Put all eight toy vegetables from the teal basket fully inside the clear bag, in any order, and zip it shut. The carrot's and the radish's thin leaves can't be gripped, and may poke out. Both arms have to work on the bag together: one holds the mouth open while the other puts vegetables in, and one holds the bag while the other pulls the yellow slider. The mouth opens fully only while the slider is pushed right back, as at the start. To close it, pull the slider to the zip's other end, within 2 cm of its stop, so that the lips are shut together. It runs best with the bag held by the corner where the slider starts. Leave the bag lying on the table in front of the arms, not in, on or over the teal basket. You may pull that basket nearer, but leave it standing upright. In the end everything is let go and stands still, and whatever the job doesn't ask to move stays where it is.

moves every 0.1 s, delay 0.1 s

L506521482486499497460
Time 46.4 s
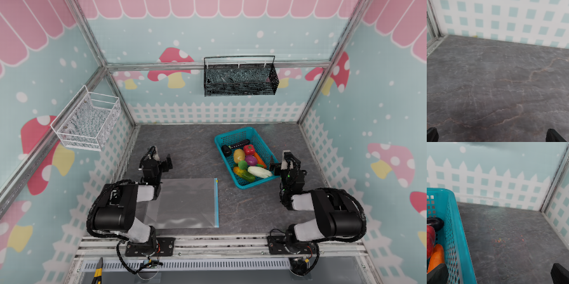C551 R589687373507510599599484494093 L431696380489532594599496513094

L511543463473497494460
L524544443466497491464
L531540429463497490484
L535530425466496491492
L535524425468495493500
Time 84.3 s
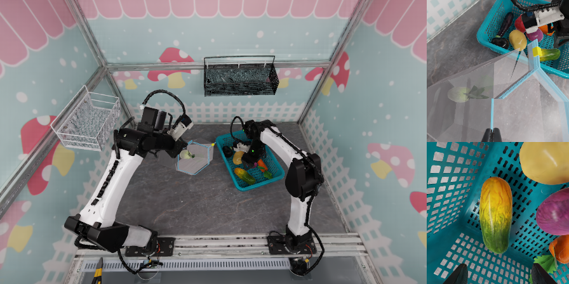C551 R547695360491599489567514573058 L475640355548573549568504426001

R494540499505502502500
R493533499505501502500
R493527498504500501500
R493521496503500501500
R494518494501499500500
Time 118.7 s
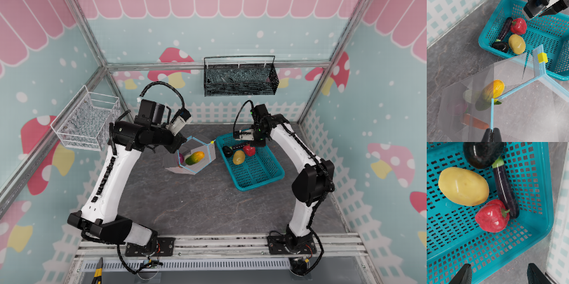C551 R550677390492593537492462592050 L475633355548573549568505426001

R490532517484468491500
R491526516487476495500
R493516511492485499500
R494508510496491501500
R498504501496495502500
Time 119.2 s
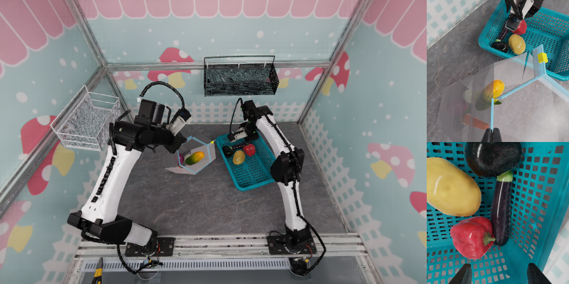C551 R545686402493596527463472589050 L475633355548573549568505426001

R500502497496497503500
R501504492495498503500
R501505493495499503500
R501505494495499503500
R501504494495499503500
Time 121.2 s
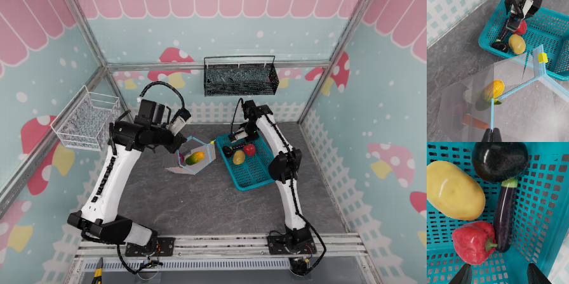C551 R545688401489597522461476589050 L475633355548573549568505426001

R500496502
R500497502
R497503513505505501500
R494510524509509502500
R493528528507512502500
R493541528506514501500
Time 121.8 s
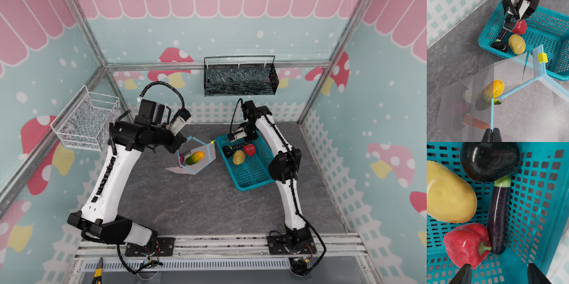C551 R544692405489596525466473590050 L475633355548573549568505426001

R493545525504511501500
R492552521502508500500
R493550515500504499500
R494544510
R496534503500502499500
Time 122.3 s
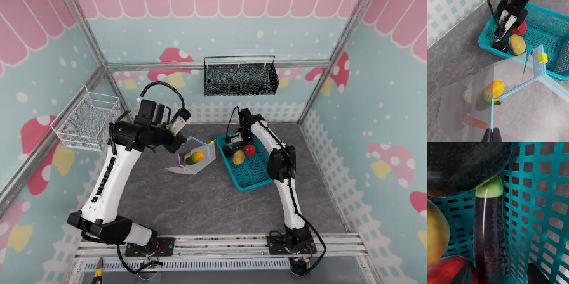C551 R543708411491596527474472592050 L475633355548573549568505426001

R498530498499502498500
R500532494497501498500
R501534490494501497500
R500532494494501497492
R499531498494501497492
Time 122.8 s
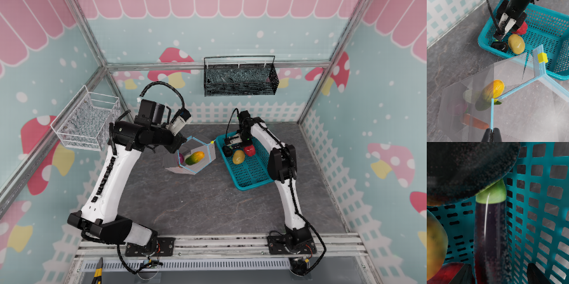C551 R543709411491595530475469592047 L475633355548573549568505426001

R499529498494501497484
R500521497495501498484
R499519497496501498484
R499518498497501498484
R499518498497501498484
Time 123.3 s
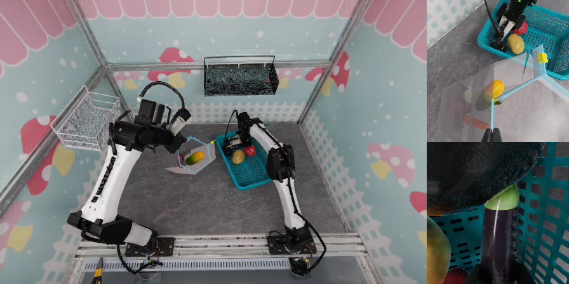C551 R543712411492596527474472592030 L475633355548573549568505426001

R499517498497501498484
R499517498497501498492
R500517498497501499492
R500517497497501499492
R500517497497501499490
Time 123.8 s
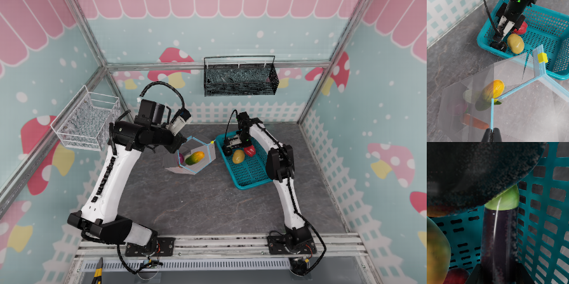C551 R543712411492596527474472592029 L475633355548573549568505426001

R500516497497501499490
R500517497497501499490
R500517497497501499490
R499516497497501499490
R499517497497501499490
R504507483491501497490
R509498469485501495490
R506474473488500496490
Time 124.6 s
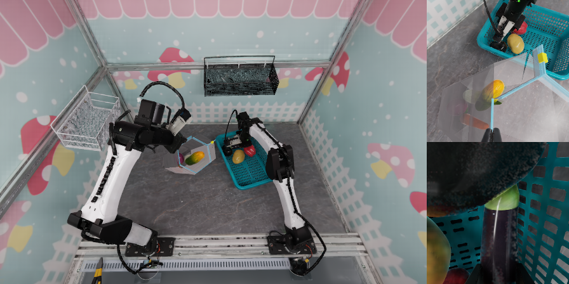C551 R543712411493596527475472593029 L475633355548573549568505426001

R503451478493499498490
R500433485502497503490
R498425486508496508490
R504431467506494509490
R508425455507493512490
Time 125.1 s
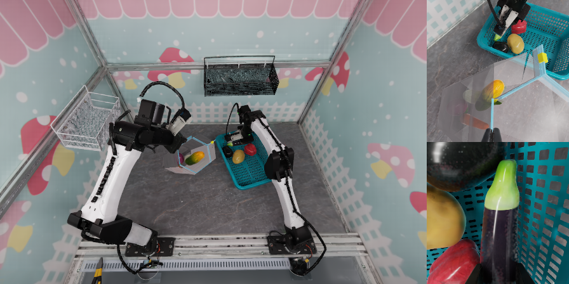C551 R543699407492597523474475593029 L475633355548573549568505426001

R513418444508492513490
R515414441509492515490
R518419440508493515490
R518426437506494515490
R512434436504494514490
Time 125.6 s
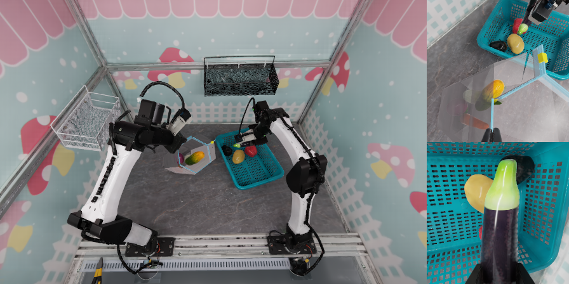C551 R551671383477593528472466590029 L475633355548573549568505426001

R506438435504494513490
R495441436504493514490
R487444436504492515490
R476446440503490519490
R469448442502488522490
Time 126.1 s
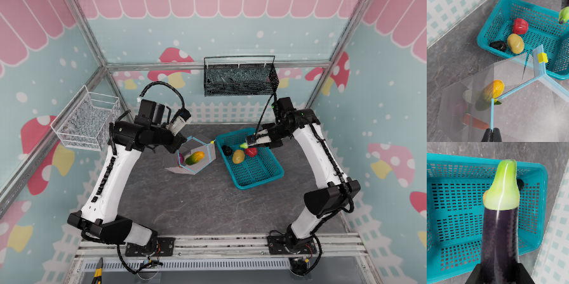C551 R551650364462586532473456586029 L475633355548573549568505426001

R456449448503487524490
R450446453504487526490
R441443457506487527490
R435440461508487529490
R428440463509487530490
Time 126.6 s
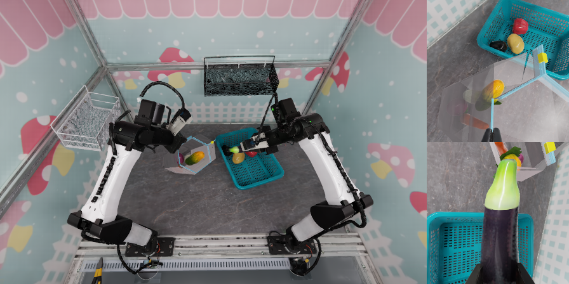C551 R532637349437574524471449581029 L475633355548573549568505426001

R424441463509487530490
R425445462507486530490
R426448462505486529490
R432455464504487526490
R436460465504488522490
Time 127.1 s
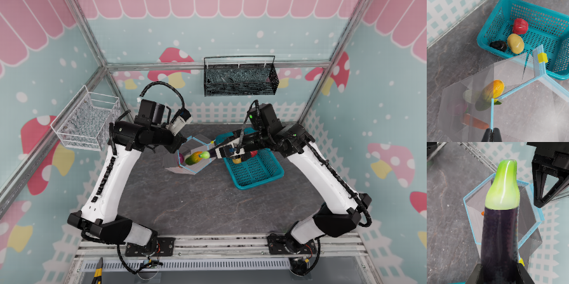C551 R501625334416553513472437572029 L475633355548573549568505426001

R444469471503491516490
R450474477503494511490
R466481493505496511490
R481483506508497513490
R495495518508498512490
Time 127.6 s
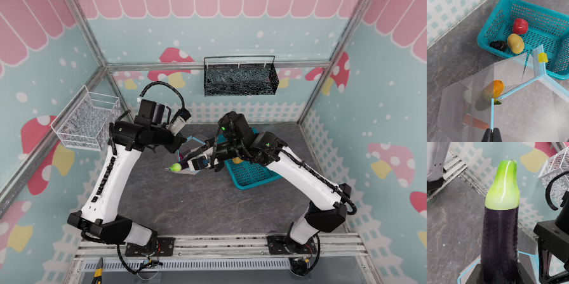C551 R482625325412547502468436569028 L475633355548573549568505426001

R500507524507498510490
R504513525505499508490
R505512523505498508490
R505505515504498507490
R504500510504498506490
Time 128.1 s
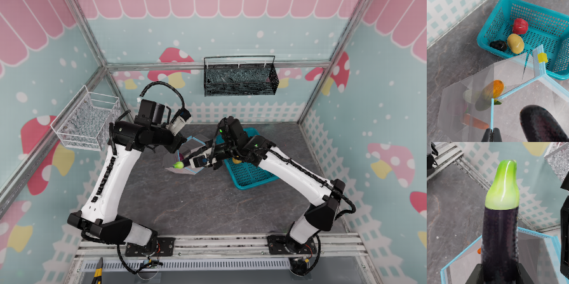C551 R483639336413548504469438572028 L475633355548573549568505426001

R502490503504498507514
R500487500504497507513
R500484499504497506509
R501483498504497506500
R502484499504498506500
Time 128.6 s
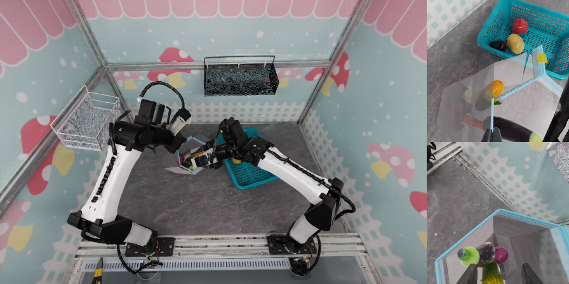C551 R483642338412548504469437571040 L475633355548573549568505426001

R502483498504498506500
R502484498504498505500
R502487497503499504500
R503489497502499503500
R503491497
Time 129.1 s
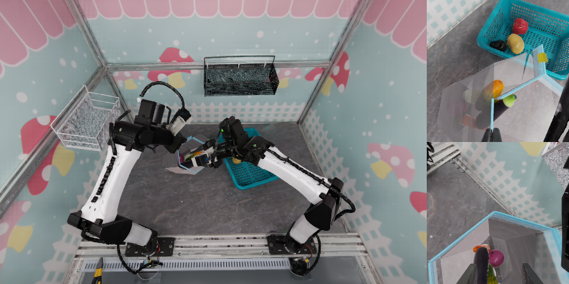C551 R482640338411545503470435570040 L475633355548573549568505426001

R503494498
R501499499
R500503500
R500504501
R500503501
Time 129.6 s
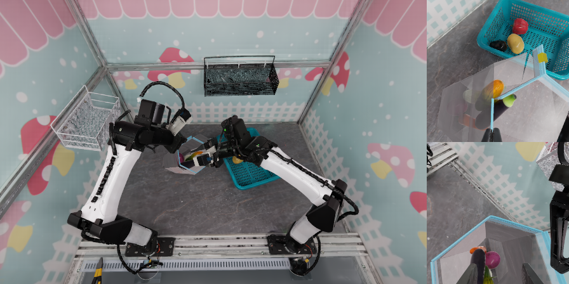C551 R483638337410543503471433569040 L475633355548573549568505426001

hold
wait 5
R510499496497502497500
R520496491493503495500
R533493492487511494540
R542487493482519494540
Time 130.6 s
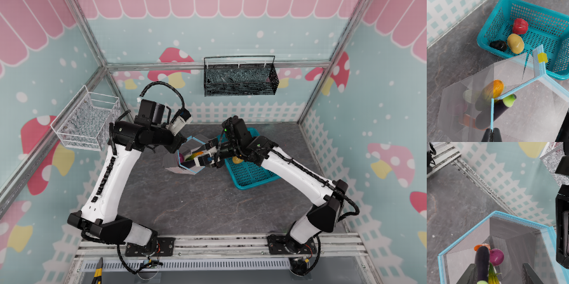C551 R487639337411546503470438572059 L475633355548573549568505426001

R549492497475529494520
R553504501470536492500
R553519503466539489500
R551529503464540487500
R549532503463539487500
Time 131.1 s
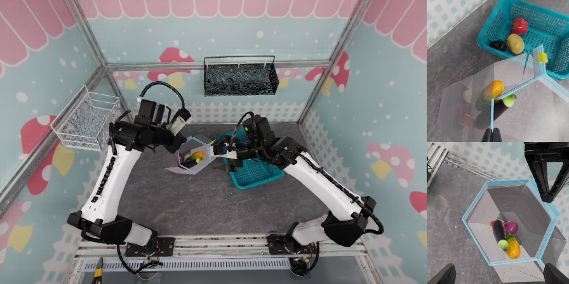C551 R505635336419555520499464593080 L475633355548573549568505426001

R550531502464539488500
R549528503465539489500
R546525504467539489500
R540521512470539492500
R534516521473540494500
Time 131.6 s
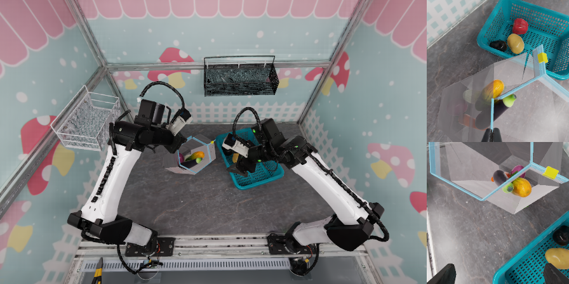C551 R522644338438573527540500592080 L475633355548573549568505426001

R531522530475543493500
R530529533477545492500
R528533535481547492500
R527533537485549492500
R523536539486550492500
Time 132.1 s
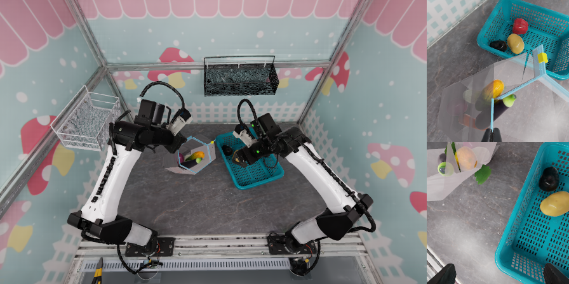C551 R531654350460585533581516557080 L475633355548573549568505426001

R521540540486550491500
R518543543486550490500
R516543543486549490500
R516543541486548488500
R518544537485547487500
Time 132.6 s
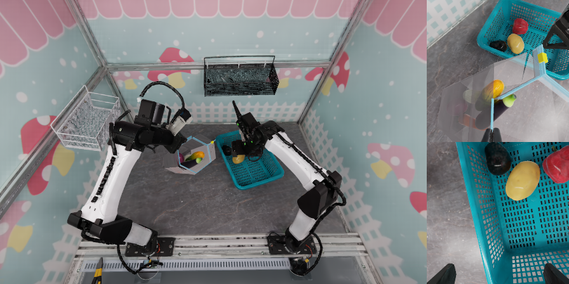C551 R534672366488595529599513500080 L475633355548573549568505426001

R515542536486541487500
R513539535487535488500
R509528528492523491500
R506518521496514493500
R508508506497508494500
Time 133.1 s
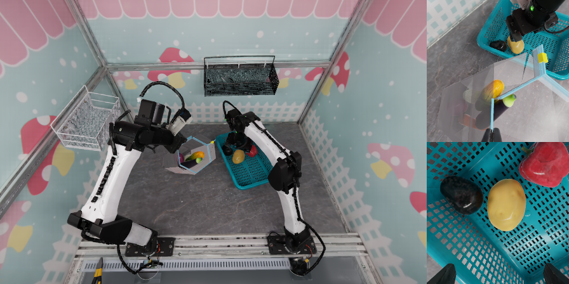C551 R533686383503598519593504462080 L475633355548573549568505426001

R508502500498504494500
R510503495497503494500
R510505495497502493500
R510505496497502494500
R510505497498502494500
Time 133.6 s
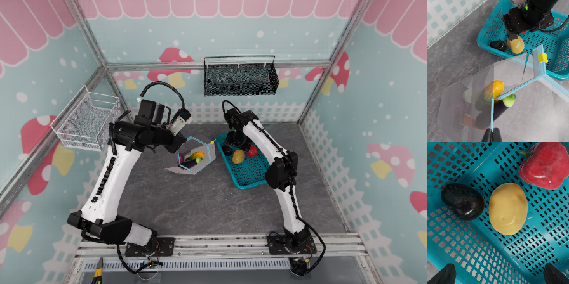C551 R533686384504598519592504460080 L475633355548573549568505426001

R508505497498501495500
R506504498499501496500
R503503499499500497500
R502502499
R500501500
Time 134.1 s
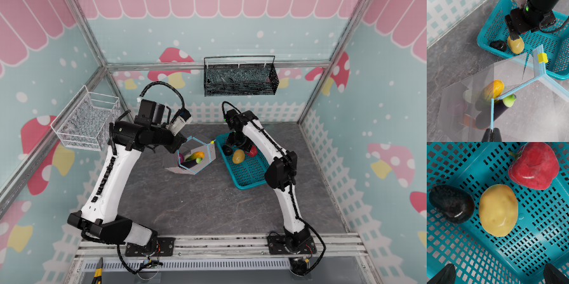C551 R536687383509598517591498459080 L475633355548573549568505426001

hold
hold
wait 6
R495502509503486502506
R490504519506472503506
R494515525508470503500
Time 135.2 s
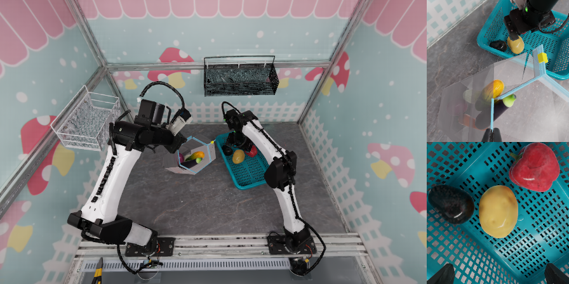C551 R535689385508598518594498467085 L475633355548573549568505426001

R500520527509473504500
R502528522508483505500
R500531520507490505500
R497529515506495505500
R496527512504496505500
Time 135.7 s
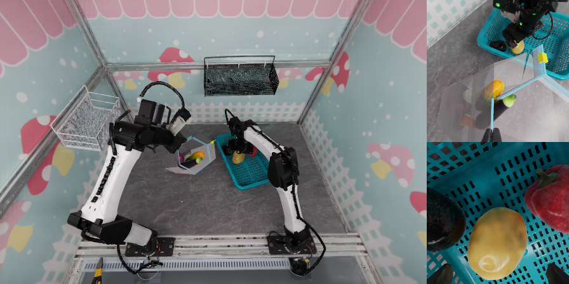C551 R538706390506598519599497486085 L475633355548573549568505426001

R497524507502498504500
R500523504500499503500
R500520501
R501521499498499501500
R500520498498499501492
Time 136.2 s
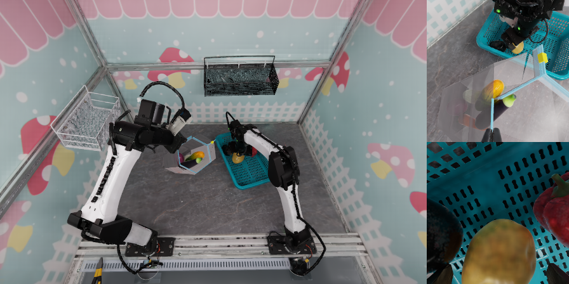C551 R539711391504598520599499487085 L475633355548573549568505426001

R499514499499499501492
R499509500499499501484
R499507500499499501484
R499507499499499501484
R499506499499499501484
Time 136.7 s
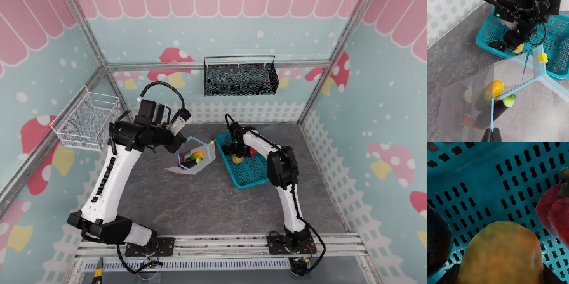C551 R539713391504598519599498488065 L475633355548573549568505426001

R500505499500500501484
R500505499500500501484
R500505499500500501492
R500504499499500501492
R500504499499500501492
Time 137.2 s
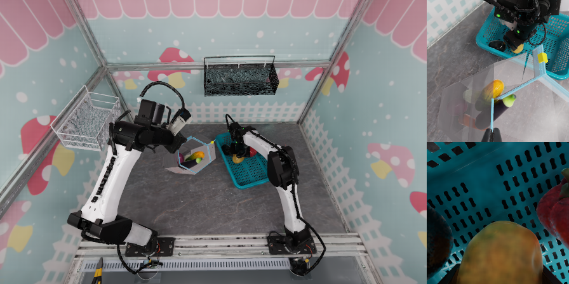C551 R539713391504598520599498488064 L475633355548573549568505426001

R500504499
R500504499
R500504499
R500504499
R500504499
R500504499
R500504499
R500504499
R500504499
R500504499
R500504499
R500504499
R506494488494500498490
R511483476489500496490
R514460471488500495490
R515437470487500494490
R506420487497499498490
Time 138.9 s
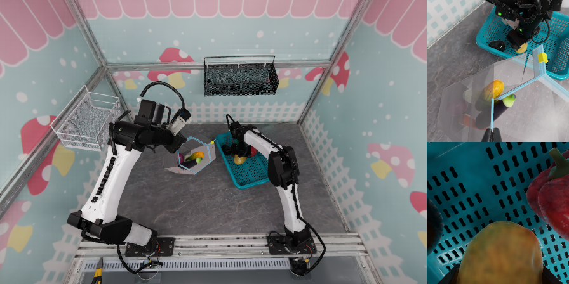C551 R541707386507599512599495488064 L475633355548573549568505426001

R500414501505498501490
R496425502512493503490
R493435501518488504490
R495442484520483503490
R495428477527479506490
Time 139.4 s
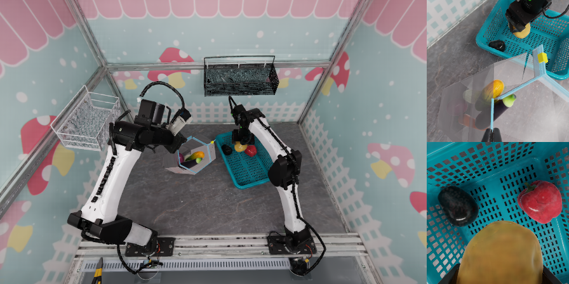C551 R539685390501597524600501494064 L475633355548573549568505426001

R493411464533475508490
R491402456537472509490
R489402450537472509490
R489406447536472508490
R483410451536475510490
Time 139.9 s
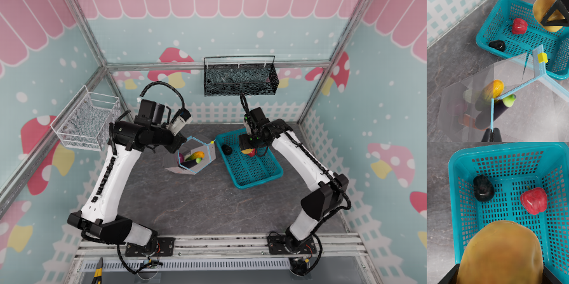C551 R541659371484585550597504525064 L475633355548573549568505426001

R479415453536476512490
R474425459534479511490
R472433464532482510490
R464442472527488511490
R461447478522495512490
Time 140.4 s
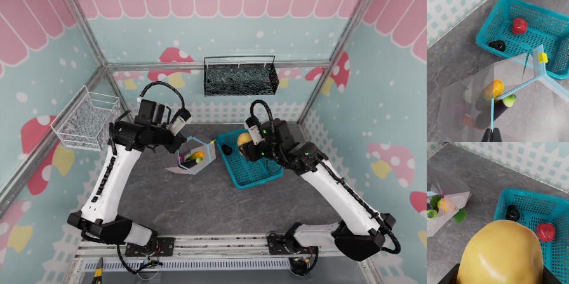C551 R531635350455558568583498556064 L475633355548573549568505426001

R449452483519497514490
R441455485518498515490
R435463486515498514490
R433468485512498514490
R440465487509499514490
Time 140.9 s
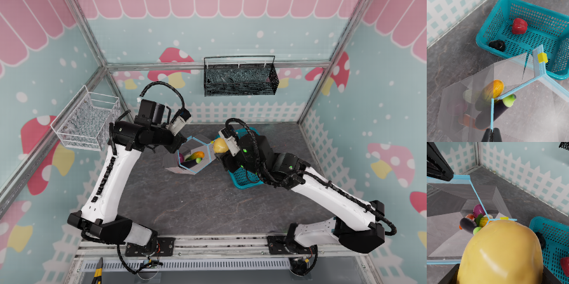C551 R507633341445548568575493566064 L475633355548573549568505426001

R445458489508500516490
R458461498507501518490
R468472505507501519490
R480490512505502515490
R485506515503502511490
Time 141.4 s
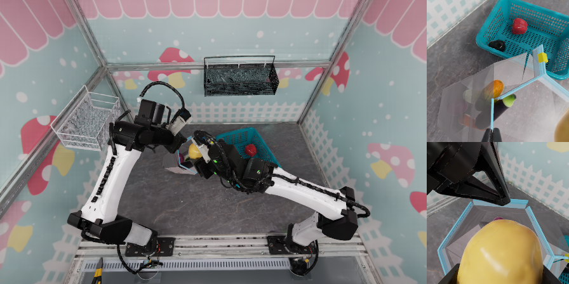C551 R487635339438542567571493570064 L475633355548573549568505426001

R490510512502502507490
R495506511501503505490
R497490505502502507514
R497478503503501509512
R498476502503501509508
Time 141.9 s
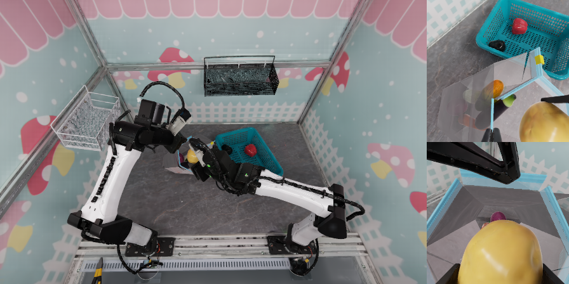C551 R485645342441545567572492569076 L475633355548573549568505426001

R498477501503501509500
R499478501503501508500
R499478501503501508500
R500481500502501507500
R501483500502501506500
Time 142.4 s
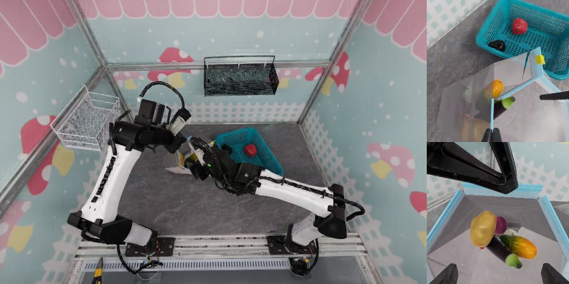C551 R484643342440542568573494568076 L475633355548573549568505426001

R502486499501501504500
R502488499501501503500
R502489498
R502491499
R502492500
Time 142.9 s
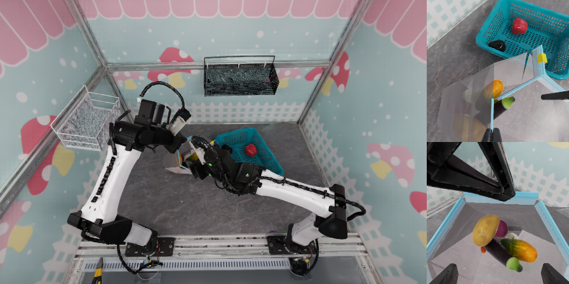C551 R484642342439540568573495568076 L475633355548573549568505426001

R501495501
R501497500
hold
hold
hold
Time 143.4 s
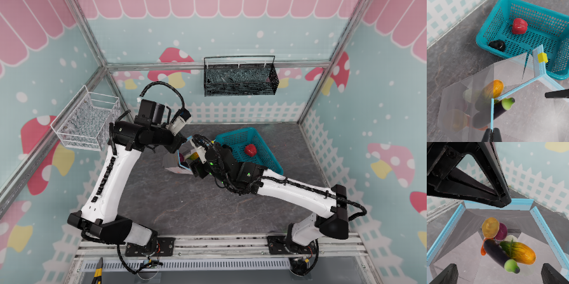C551 R484640343439538569574496568076 L475633355548573549568505427001

hold
R510502492498500495500
R520503484497500491500
R538502479497497485506
R551503475498495481506
R566512486499494475500
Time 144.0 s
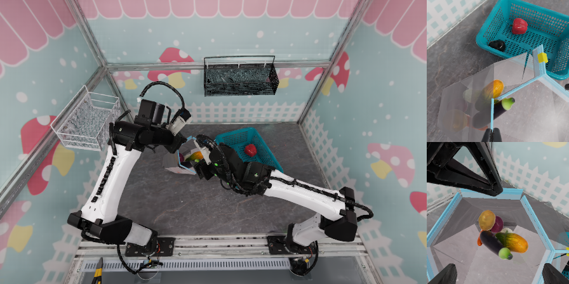C551 R493637338442544569573492568081 L475633355548573549568505427001

R574524496499493471500
R575536508498494467500
R571546512497494465500
R558554513495492464500
R550558514493490465500
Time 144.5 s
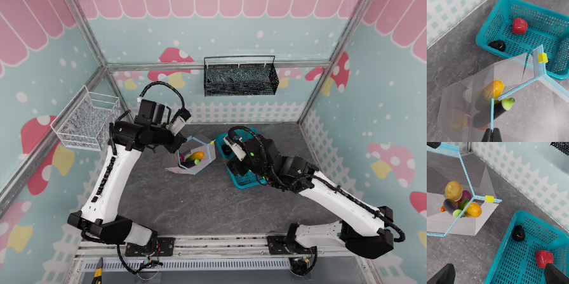C551 R524636343456554571569470566081 L475633355548573549568505427001

R544562520488487467500
R541563526483486469500
R537567536478487470500
R532570543475488471500
R527570548474488472500
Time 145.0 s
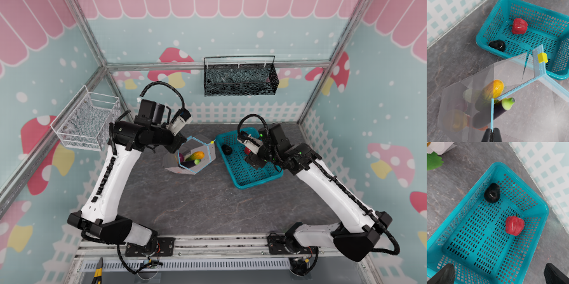C551 R545654360478577560554458573081 L475633355548573549568505427001

R526569548473489473500
R523569546471490474500
R523568543470491475500
R520563540473493478500
R518557536476495481500
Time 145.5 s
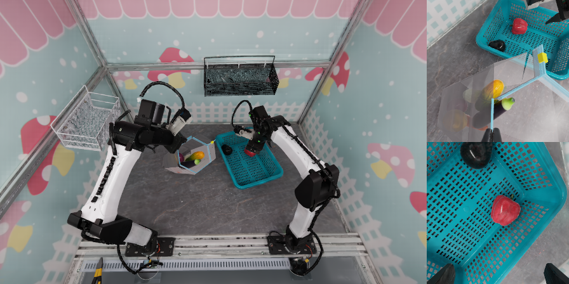C551 R552675386501593538539465585081 L475633355548573549568505427001

R512544525482496487500
R507535516487497492500
R506526499488497494500
R506521491489497496500
R506522487489498496500
